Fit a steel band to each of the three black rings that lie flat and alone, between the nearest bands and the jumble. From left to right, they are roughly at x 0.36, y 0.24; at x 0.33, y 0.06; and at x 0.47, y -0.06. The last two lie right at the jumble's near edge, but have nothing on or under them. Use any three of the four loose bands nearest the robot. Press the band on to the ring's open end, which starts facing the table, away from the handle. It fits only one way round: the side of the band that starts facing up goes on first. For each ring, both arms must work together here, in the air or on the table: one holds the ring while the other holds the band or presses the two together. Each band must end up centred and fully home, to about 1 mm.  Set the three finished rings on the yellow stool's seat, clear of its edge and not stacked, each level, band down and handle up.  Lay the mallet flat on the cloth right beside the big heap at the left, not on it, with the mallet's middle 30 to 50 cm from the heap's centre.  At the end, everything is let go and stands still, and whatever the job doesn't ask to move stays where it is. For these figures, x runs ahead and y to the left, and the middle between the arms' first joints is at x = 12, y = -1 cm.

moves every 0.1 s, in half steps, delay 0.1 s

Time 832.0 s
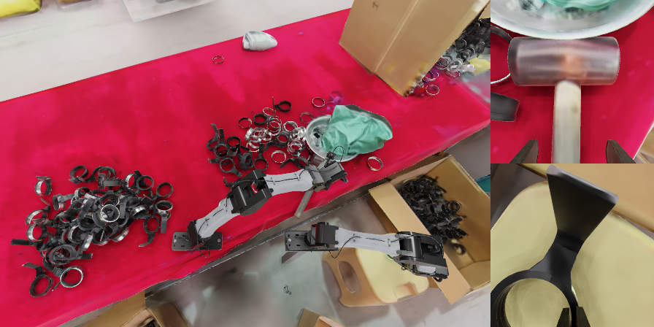C561 R690803282529590534577499436007 L581727357535577553586497448053

R498512502 L481562487493504514500
R498512502 L481564487493502514500
R498512502 L481566489493502514500
R500508502 L481570489493502514500
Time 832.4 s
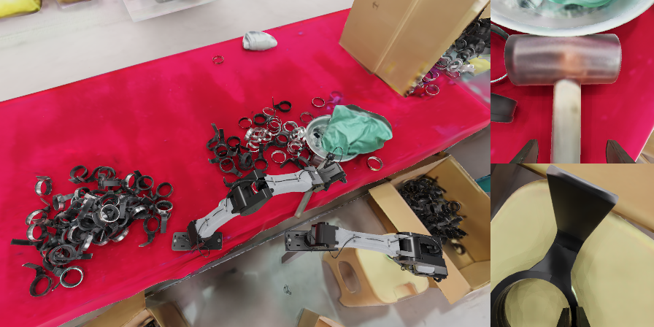C561 R690805282529589534577499436007 L581728357535577553585498448053

R498506502 L479574489493502514500
L479572487493502514500
R500502502500500500533 L479566487493502514500
R500502502500500500533 L479560489493502514500
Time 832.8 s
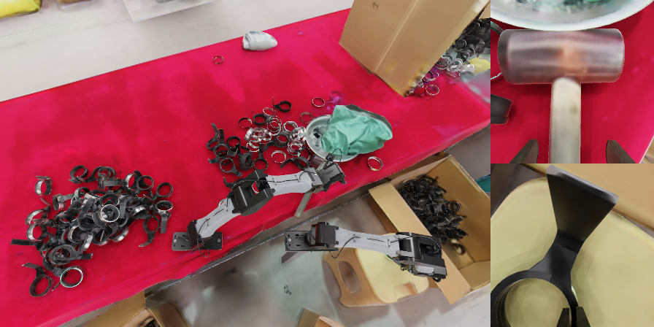C561 R690805282529589534577499436012 L581731357535577553585498448053

R500502502500500500520 L479556489493502512500
L479556489493502512500
R498504502 L479556489493502514500
L482544491493502512500
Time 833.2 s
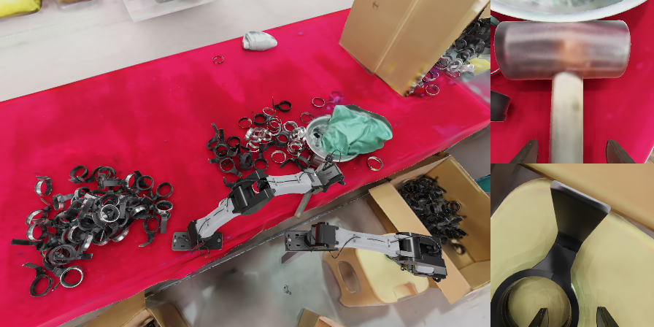C561 R690805282530589534577499436038 L580734356534578553585499448053

L490528494496502508500
L494512496
L496504498
L498502498
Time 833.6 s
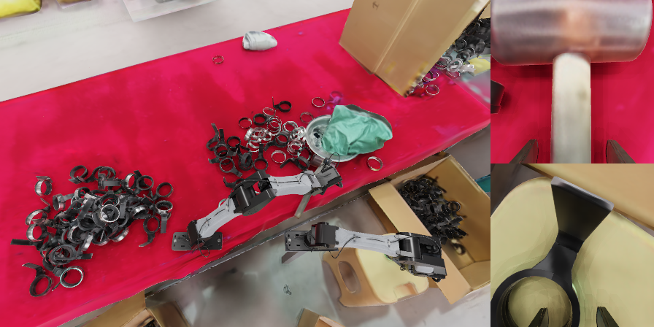C561 R690806282529589534577499436038 L579738355531580551585501447053

L498500500
hold
hold
R514474497498500496500 L502498500500500498460
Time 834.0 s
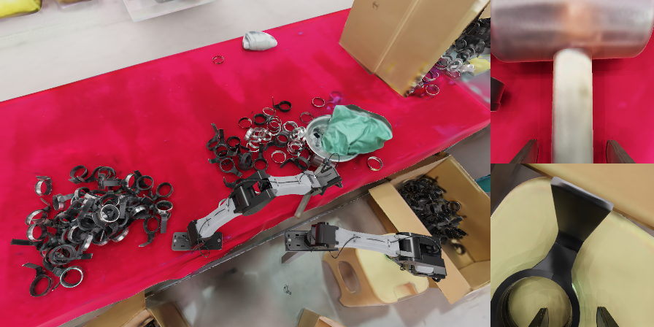C561 R690806282529589534577499436038 L579738355531581551585501447053

R530448494496500492500 L500498500500500498460
R536438492497500490500 L500498500500500498468
R528410495497498490500 L504498494500504498469
R518382501497496490500 L507498488500506498469
